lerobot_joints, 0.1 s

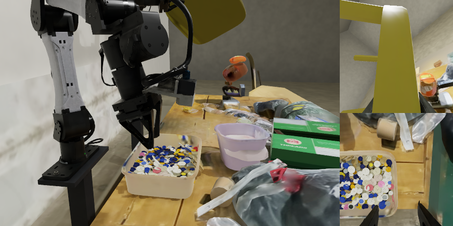R joints -37 81 68 -62 -11 -33, 251 -460 479, 32 0 -95, -4 -100 -1, 50. L joints -63 54 73 -9 -80 56, 228 228 815, 95 31 3, 23 -65 -72, 46. Camera 358 -947 668, -14 95 -27, 99 14 0
{"right_j1.pos": -37.3, "right_j2.pos": 81.0, "right_j3.pos": 67.5, "right_j4.pos": -61.9, "right_j5.pos": -10.8, "right_j6.pos": -33.4, "right_grip.pos": 55, "left_j1.pos": -63.0, "left_j2.pos": 54.3, "left_j3.pos": 72.7, "left_j4.pos": -8.9, "left_j5.pos": -80.5, "left_j6.pos": 56.0, "left_grip.pos": 50}

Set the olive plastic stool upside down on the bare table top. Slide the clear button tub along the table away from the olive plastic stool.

{"right_j1.pos": -37.3, "right_j2.pos": 81.0, "right_j3.pos": 67.5, "right_j4.pos": -61.9, "right_j5.pos": -10.8, "right_j6.pos": -33.4, "right_grip.pos": 55, "left_j1.pos": -68.1, "left_j2.pos": 56.3, "left_j3.pos": 69.9, "left_j4.pos": -9.0, "left_j5.pos": -75.3, "left_j6.pos": 64.9, "left_grip.pos": 1}
